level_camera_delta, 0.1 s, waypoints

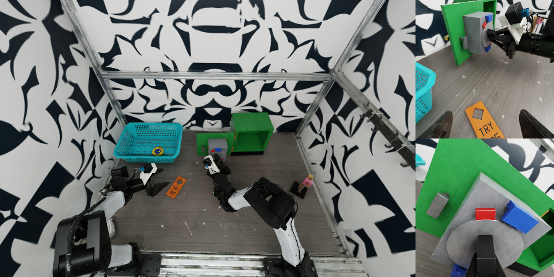R 62 740 495, -1 3 100, 83 -56 2, 14. L -193 718 381, 84 27 48, 49 0 -87, 76. Camera 873, 1 76 65, 100 -1 0

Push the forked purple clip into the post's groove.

R501500500497498500486 L499500500499499500501
